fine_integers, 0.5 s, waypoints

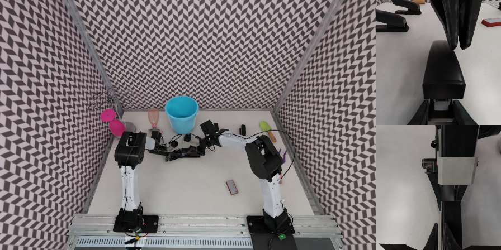R 351 63 77, -4 76 -65, 100 2 -4, 8. L 365 112 13, 0 -93 -38, -100 0 2, 31. Camera -120 53 885, 64 2 -77, 1 -100 -2
35089,6345,7682,-16923,-16986,-7336,819,36543,11214,1272,14946,-14772,9871,3125

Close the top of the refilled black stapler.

36283,8027,5946,-17016,-16941,-7835,744,36547,11219,1295,14917,-14812,9814,1884
